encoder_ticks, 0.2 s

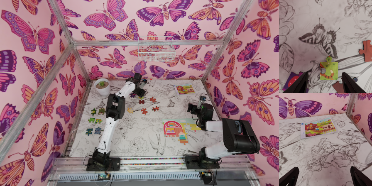R joints -8 87 21 41 1 2, 379 -357 94, 90 -13 -42, -16 -99 -3, 92. L joints -22 145 129 -49 8 18, 538 66 44, 32 -29 -90, -66 -75 0, 61. Camera -137 90 879, 63 -1 -77, -2 -100 0
1960,3032,2292,2509,2054,2066,92,1803,3702,3514,1490,2142,2252,61

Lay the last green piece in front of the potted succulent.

1960,3032,2292,2509,2054,2066,92,1795,3718,3513,1498,2141,2252,60
